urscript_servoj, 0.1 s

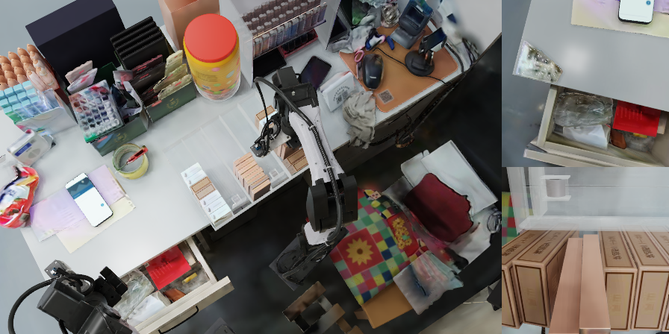R joints -31 92 83 -83 0 -109, 234 -345 154, -2 2 -100, 98 -19 -3, 24. L joints 12 77 98 -84 7 12, 276 245 298, 47 -2 -88, -1 -100 1, 92. Camera 3 46 1442, 19 -20 -96, -72 -70 1
servoj([-0.5355, 1.6119, 1.4426, -1.4425, 0.0046, -1.9102]) # right
rq_move(187) # right
servoj([0.2143, 1.3429, 1.7028, -1.4620, 0.1263, 0.2024]) # left
rq_move(0) # left

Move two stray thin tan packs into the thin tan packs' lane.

servoj([-0.5326, 1.6215, 1.5017, -1.4683, 0.0127, -1.9072]) # right
rq_move(255) # right
